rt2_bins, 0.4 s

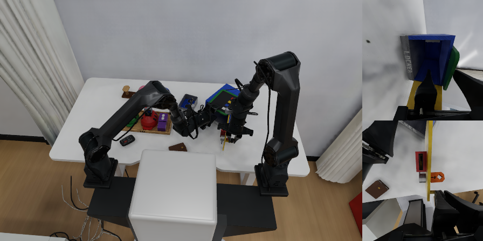R 201 -200 111, 1 1 -100, -21 -98 -1, 14. L 368 -134 111, 69 -68 -23, 17 -15 97, 57. Camera -478 -11 983, 67 3 -74, 5 -100 0

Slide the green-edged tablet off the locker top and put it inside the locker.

0 128 128 128 128 128 128 236 129 125 141 129 130 154 212
